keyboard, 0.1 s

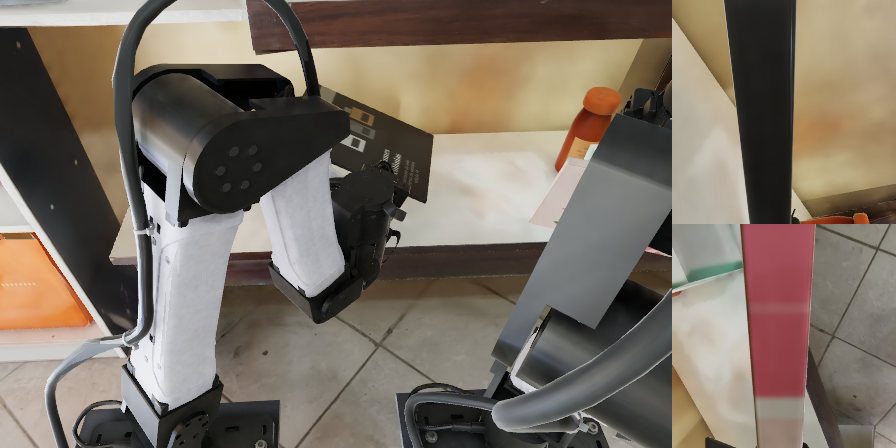R 306 334 379, 13 92 38, -32 40 -86, 11. L 62 434 519, 23 7 97, 35 -94 -1, 7. Camera 550, -1 72 69, 100 1 0

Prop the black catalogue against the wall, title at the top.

R> x11 L> d10 r3 w1 i1 e2 j2 x7
